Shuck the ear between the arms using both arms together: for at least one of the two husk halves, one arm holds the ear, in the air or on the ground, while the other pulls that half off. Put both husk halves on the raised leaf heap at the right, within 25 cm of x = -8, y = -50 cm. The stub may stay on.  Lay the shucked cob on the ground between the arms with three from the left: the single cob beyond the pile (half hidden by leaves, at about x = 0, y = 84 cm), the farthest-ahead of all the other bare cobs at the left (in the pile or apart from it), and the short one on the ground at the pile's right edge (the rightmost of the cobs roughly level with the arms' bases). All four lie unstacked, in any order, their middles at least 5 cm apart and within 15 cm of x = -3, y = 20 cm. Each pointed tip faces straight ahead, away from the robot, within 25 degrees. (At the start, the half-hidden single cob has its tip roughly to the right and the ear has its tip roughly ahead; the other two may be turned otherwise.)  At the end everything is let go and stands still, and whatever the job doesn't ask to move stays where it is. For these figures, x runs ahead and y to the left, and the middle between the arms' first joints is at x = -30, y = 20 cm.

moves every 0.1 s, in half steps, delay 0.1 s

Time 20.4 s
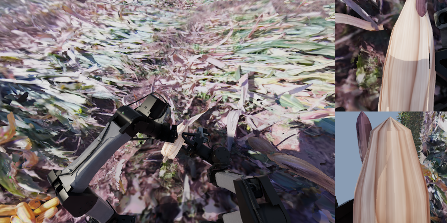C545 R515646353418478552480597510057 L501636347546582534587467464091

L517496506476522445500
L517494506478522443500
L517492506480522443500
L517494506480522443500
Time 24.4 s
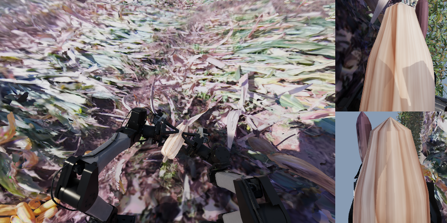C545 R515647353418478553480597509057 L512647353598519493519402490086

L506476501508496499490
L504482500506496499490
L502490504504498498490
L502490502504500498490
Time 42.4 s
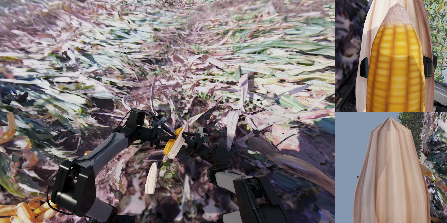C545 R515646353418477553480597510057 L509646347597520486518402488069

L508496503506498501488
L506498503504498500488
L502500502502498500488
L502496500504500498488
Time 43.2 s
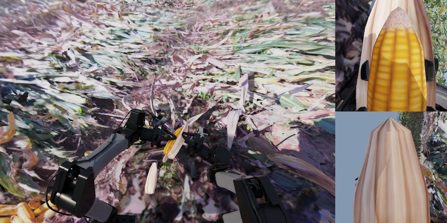C545 R515646353418477553480597510057 L509647347597521488520403488052

L489490507504502498504
L481488510
L474486515
L464482518
L455482525
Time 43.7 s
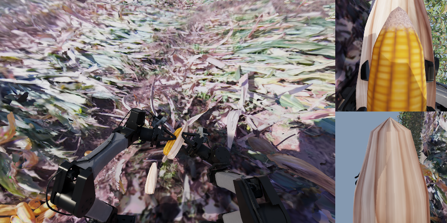C545 R515646353418477552480597511057 L509646347597522487521403487052

R502504502 L451482529
R502504502 L462486520499502494500
R502504502 L476488501493508493500
R502504502 L480488496489510493500
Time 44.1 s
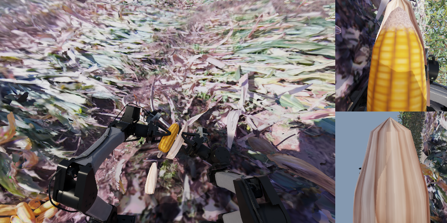C545 R515646353418477552479597510057 L503645352597525492523404482052

R502504502 L478482502489508491500
R502504502 L473482505491506491500
R502504502 L474482501489506491500
R502504502 L475480503489506489500
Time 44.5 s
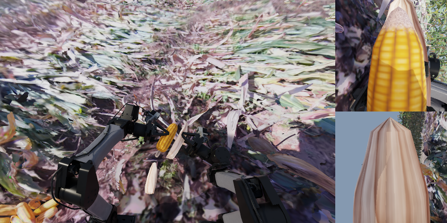C545 R515646353418477552479597510057 L501645353596526491524405481052

L482482498487506489500
L486482496487506489500
L491482495487506489500
L492480497487506487500
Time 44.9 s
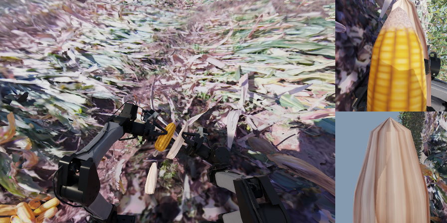C545 R515646353418477552479597510057 L499645353596527491524405481052

L492480497487506487500
L492480497487504487500
L492482495489504489500
L495486491491504491500
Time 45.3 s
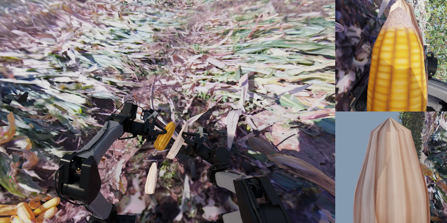C545 R515646353418477552479597510057 L499644354596524490522404483052

L499490492493504493500
L500494496496502496500
hold
hold
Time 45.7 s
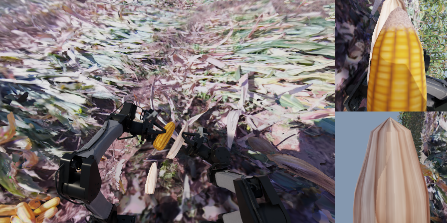C545 R515646353418477552479597510057 L498643353597520487518403485052

hold
hold
R513502495493498487500 L512530499494498513500
R527504493489494477500 L525558497491498527500
R528498487491492471500 L531572495488496533500
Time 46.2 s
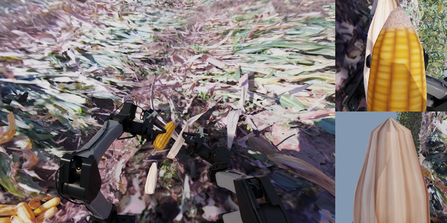C545 R517648354418481554482598507057 L498643353597521487519403486052

R522488480496486467500 L537592494485494541500
R517496478492482465500 L537604494485492547500
R515504477490482467500 L530602497487492545500
R513508471488480466500 L530610499491490547500
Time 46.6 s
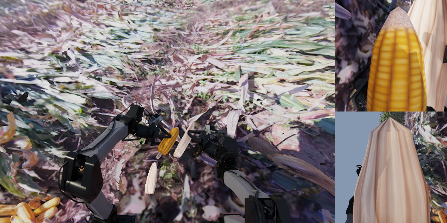C545 R524646355417495556496600503057 L504652351593534485534406492052

R512508467488478466500 L526614499492488549500
R510506467489480473500 L522602498495488546500
R512502463489480473500 L520606500499486548500
R515504459489480473500 L518610500500484550500
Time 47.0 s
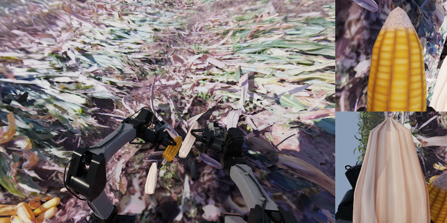C545 R528647355416512553511599496057 L508664349585551484551414498052

R510496461493480477500 L514598502503484545500
R514500461491480475500 L514602502505484549500
R516510462483478472500 L512606503506480551500
R514508465485480476500 L508592505509482545500
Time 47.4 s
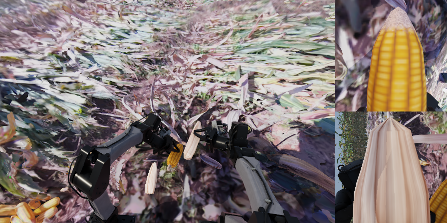C545 R532646353417527549526596492057 L512675346574566486567426501052

R529508459487482470500 L504598502513480548500
R546512451488484464500 L499600506516476552500
R568506453494484461500 L499600506522476553500
R574506450500484462500 L497598506524476551500
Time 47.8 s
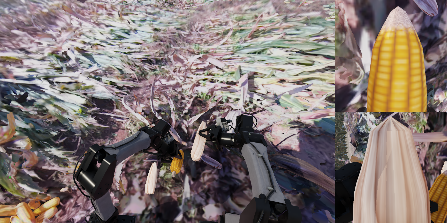C545 R541647352422543544543590489057 L514687343559580490580440503052

R560506446500482468500 L491584511525476545500
R558504446502482468500 L488576517529474544500
R560498450506484466500 L488572519533472544500
R553494458507486471500 L486564519532474540500
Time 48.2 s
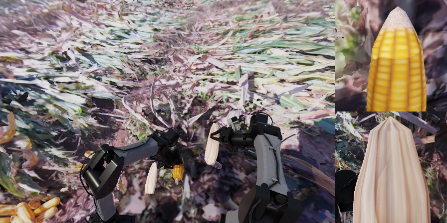C545 R555649349431558544561579492057 L515697340544590498590457505052

R555494460510488469500 L484564516538472540500
R558494464512490465500 L480562520545470543500
R540494470509492475500 L479548522542474535500
R543492473513494473500 L479558524541476533500
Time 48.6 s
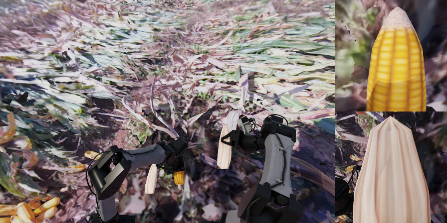C545 R567649345443568546575565496057 L516705337529595509595471507052

R549488471516494468500 L475568529541476531500
R539484474515496475500 L476558532535480528500
R544482471511496471500 L477568526527484525500
R546480469510494467500 L481572530524488521500
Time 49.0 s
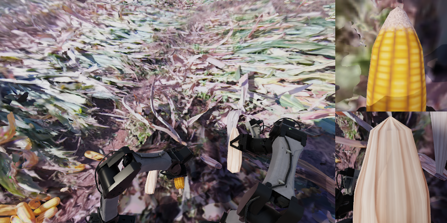C545 R577652343454574549584554497057 L515714337517597517598481511052

R542478470507496471500 L483564530522490517500
R544482463500498468500 L479560526520492518500
R547488459494498467500 L479550522518494520500
R543488461491500471500 L481540524518494518500
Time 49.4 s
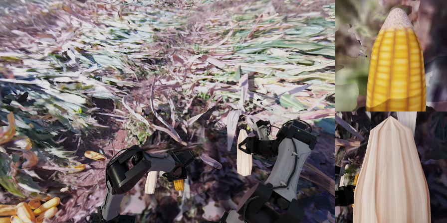C545 R586652340466580550591541496057 L515723338513598517598485512052

R547494455489500471500 L481526524520494516500
R552498453485500470500 L487508527523494513500
R545500457487500474500 L491498529523494509500
R549502455483500476500 L491498529523494511500
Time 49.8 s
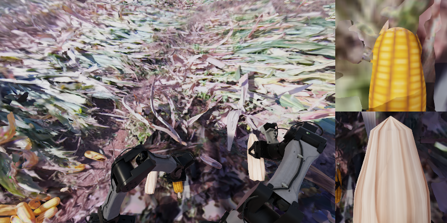C545 R598654334484588544597523490057 L514728337510598515598488513052

R552506451478500477500 L489498527523494511500
R558508450476500479500 L489498527523494511500
R560512446472500481500 L489498527521496510500
R561514444472500481500 L487498523519496510500
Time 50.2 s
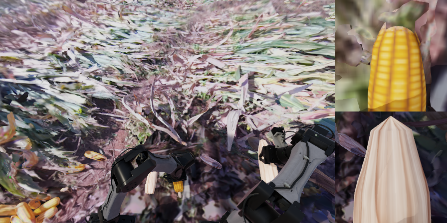C545 R609656327498594535599508485057 L514728338509598518598488513052

R558512446472500481500 L486500521515496510500
R561512444474498485500 L486500517511498507500
R564510447473496489500 L489500511508498505500
R566512449475494491500 L491500505
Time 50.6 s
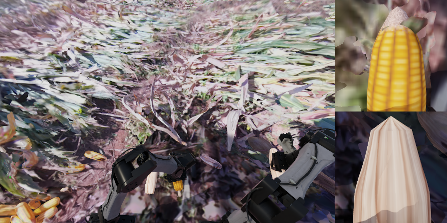C545 R620659319508597521598496482057 L514727340506597524599490514052

R564512451475494493500 L494502501
R560512448475492493500 L494502499
R560510450477494493500 L496502498
R562510451478492496500 L496502496
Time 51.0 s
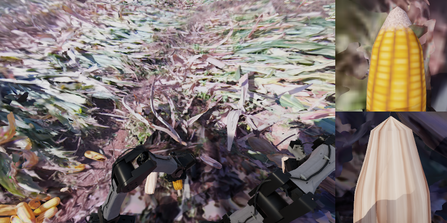C545 R632662311512599508598490483057 L513727341505596526599491514052

R566510453482492498500 L496502496
R563510457484492498500 L496502496
R542506470488492501500 L496502496
R533502478490490499500 L496502498
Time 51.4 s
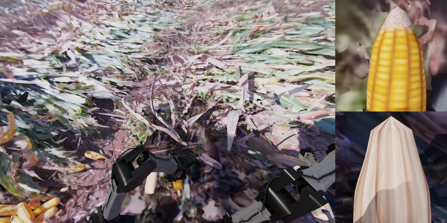C545 R643666303513599498598487484057 L513727341505597526599491514052

R528500483494490499500
R528500481494494499500
R526502483494494501500
R521502488496494502500
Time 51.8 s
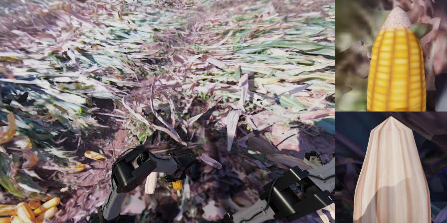C545 R648667299514599494598486487057 L513728341505597525599491514052

R517500492498494502500
R513500493498496502500
R513498493
R513500493498496502500
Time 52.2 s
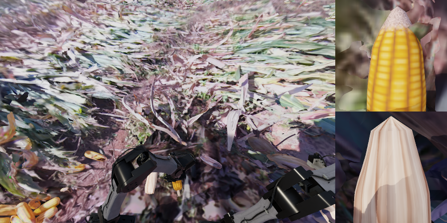C545 R651667297514599492598485488057 L513728341505597525599491514052

R513500493
R508500497
hold
R500496504
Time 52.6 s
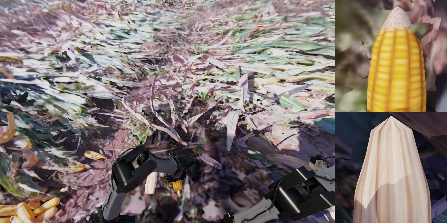C545 R653668295514599491598485489057 L513728341505597525599491514052

R500496504
R500496504
R498498504
R496500504
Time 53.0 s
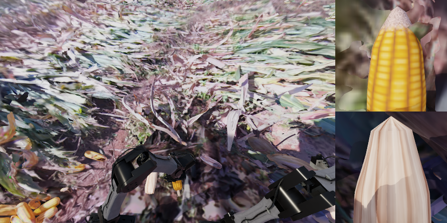C545 R654668296515599491598484490057 L513728340505597525599491514052

R496500504
R496500504
R494500503
R492502501
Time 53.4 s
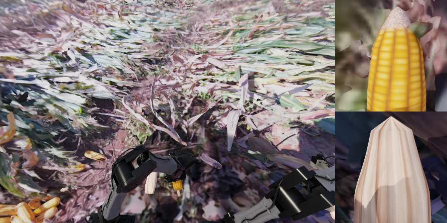C545 R654667296515598491598484490057 L513728340505597525599491514052

R492502501
R492502499
R492532499497500508500 L500498500500500500514
R492562499496500514500 L500498500500500500514
R494562499496500514500 L500498500500500500510
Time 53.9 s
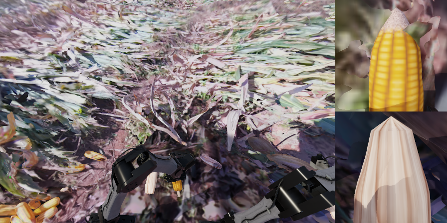C545 R653668295513599491598486490057 L513728340505597525599491514060

R502556502497500506500 L500468500505500494500
R509544505 L500438500509500489500
R509540505 L500412500512500481500
R512526503 L479412510508494487500
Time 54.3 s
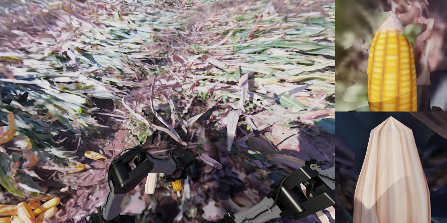C545 R652677295506599489599492490057 L513723340509596527598487514065

R512514503503502494500 L452428515501490494500
R510506503503502494500 L445460510496490504500
R508504503503500494514 L418488509489486509500
R506504503502500496514 L407506506487486513500
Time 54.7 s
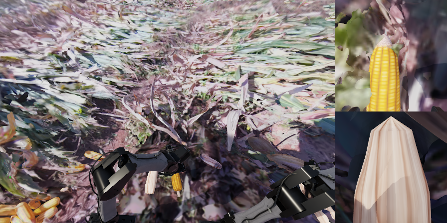C545 R652679295507599489599492490059 L511710345516593533596477518065

R506504503502500496509 L395510506485484512500
R504474502503500488500 L394506510485482510507
R504444502506500479500 L400502511485484506507
R502414502509500471500 L402500509485486506500
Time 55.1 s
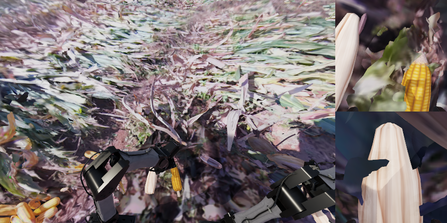C545 R653679296509599489599490490070 L496711349510595530593481530069

R487404509509500473500 L403502507485486506507
R472410517508500481500 L405504507485486506507
R461424524505500489500 L405504505483486506500
R442446536504502496500 L405504505483488504500
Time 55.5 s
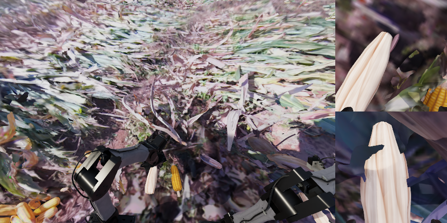C545 R652669297519598493598480491070 L482711354506596528589483542077

R425458542506504499500 L405504503483488504500
R413464541506506499500 L407504502484488502500
R405476538506506503500 L409506500482488502500
R407482538506508505500 L411508500482488502500
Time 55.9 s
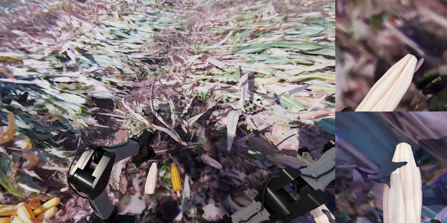C545 R645665304521598495598479493070 L469711358503597525584484551077

R409488536506508505500 L413510500482488500500
R409488536506510503507 L417516505482490500500
R409488536506510503507 L418522509482490498500
R411484536508510501500 L422526513482490498500
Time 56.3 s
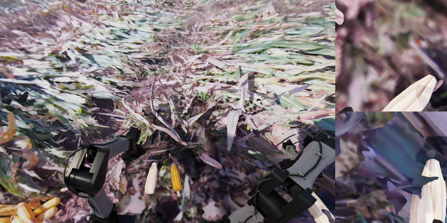C545 R630665313519598498598481494075 L452712361500598521577487562077

R414486535508510501507 L424528516482488498500
R412488532508510503507 L426528518484488496500
R414488533508512503500 L426528518484488496500
R414488531508512503500 L424530516482488496500
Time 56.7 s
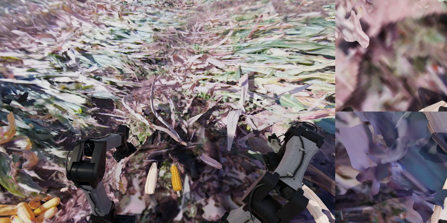C545 R620664320519598500598481495083 L440715365498599517571489570077

R412488530508512503500 L424532516483488494500
R414488529508512503500 L424532514483488494500
R415490527508512505500 L424534510483488494500
R417490525508512505500 L427534508483488492500
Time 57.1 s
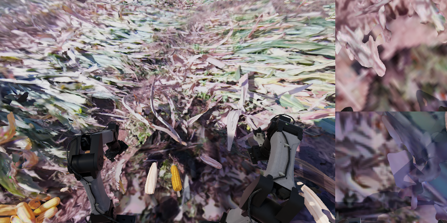C545 R605664329518598504598482495083 L424719370498599513562491578077

R417492525508512505500 L429534508483488492500
R415494523508512505500 L427536508483488492500
R413498518508512505500 L427536508481486490500
R416500517508512505500 L429538506481486490500
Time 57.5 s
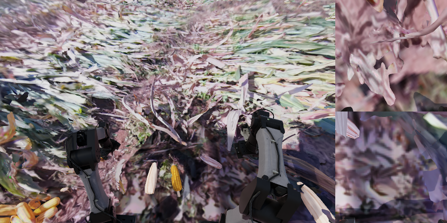C545 R592665336516598507599484495083 L411723375498599510554493584077

R418504513508512505500 L429538502481486488500
R420508513506514503500 L432540498479486488500
R420512513506514503500 L434540499479486486500
R422516511506512503500 L434542499479486486500
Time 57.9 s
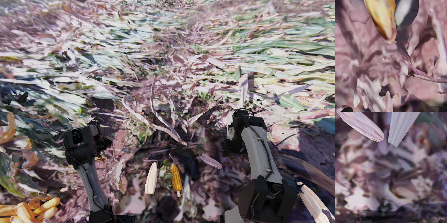C545 R578668339514599506599487496083 L397727380499600507545494589077

R424524512506512505500 L436542495479484486500
R426528512506512505500 L437542491480484484500
R424530516508512505500 L466534482479490486500
R422534517508512505500 L493528473481496486500
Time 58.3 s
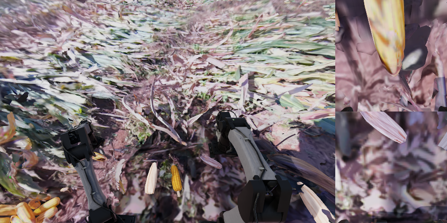C545 R565672340512599506599488496083 L383731385500600505536495593077

R423536520506512505500 L518522466483500486500
R423540522506512505500 L519520470485500488500
R423542522506512505500 L519520476487502489500
R425542520506512503500 L519520476487502489500
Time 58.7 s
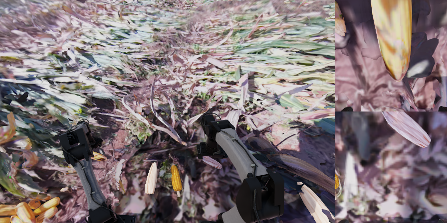C545 R552677341510599508599490496083 L381732384501600503535497594077

R423542522508512503500 L516518480487502490500
R423544522508512503500 L512512485491502493500
R425542520508510503500 L507504493
R425542522508510503500
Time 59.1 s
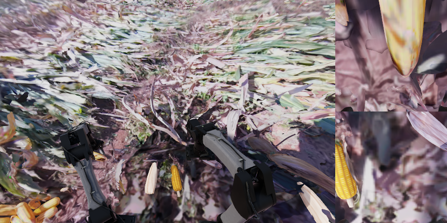C545 R539684343509599509600492496083 L383735381506600497535501594077

R423544522508510503500 L500496502
R425544522506510503500 L498498504
R423542522508510503500 L498498504
R423540526508510503500
